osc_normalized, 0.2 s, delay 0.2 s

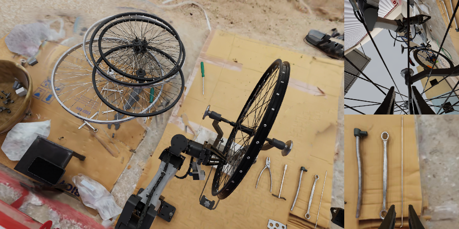R 350 -505 105, 46 1 -89, 1 -100 -1, 20. L 262 39 324, 10 -99 3, 59 3 -80, 26. Camera 52 143 1040, 36 19 -91, 47 -88 0

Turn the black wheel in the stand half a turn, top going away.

[-0.002, 0.002, -0.002, 0.000, 0.000, 0.000, 0.56, 0.002, 0.004, -0.002, 0.000, -0.007, -0.001, 0.43]
